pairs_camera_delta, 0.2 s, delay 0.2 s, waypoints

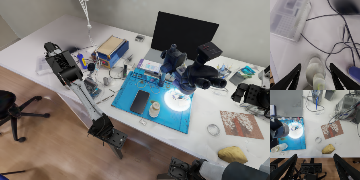R 426 44 474, 17 19 97, 90 37 -23, 95. L -526 -161 914, -36 13 92, 77 -52 38, 75. Camera 719, 1 -58 -81

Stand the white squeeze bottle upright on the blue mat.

L: rotation rx=-0.4 ry=-0.3 rz=-0.3 grip=-75
